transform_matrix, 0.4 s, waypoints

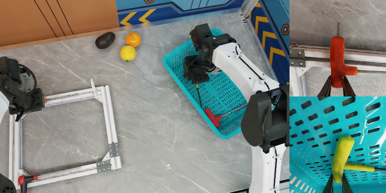R 474 -232 20, 9 18 -98, -100 -3 -9, 13. L 462 322 55, 15 1 -99, 5 -100 -1, 20. Camera 160 7 774, 34 -8 -94, -20 -98 1
right matrix: 0.043 -0.995 0.087 0.474 -0.984 -0.027 0.177 -0.232 -0.174 -0.093 -0.980 0.020; gripper: 0.013
left matrix: 0.987 0.048 0.151 0.462 0.046 -0.999 0.014 0.322 0.152 -0.007 -0.988 0.055; gripper: 0.020

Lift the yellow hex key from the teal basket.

right matrix: 0.043 -0.995 0.086 0.474 -0.984 -0.027 0.177 -0.232 -0.174 -0.092 -0.980 0.020; gripper: 0.000
left matrix: 0.988 0.056 0.141 0.462 0.055 -0.998 0.008 0.322 0.141 0.000 -0.990 0.051; gripper: 0.032
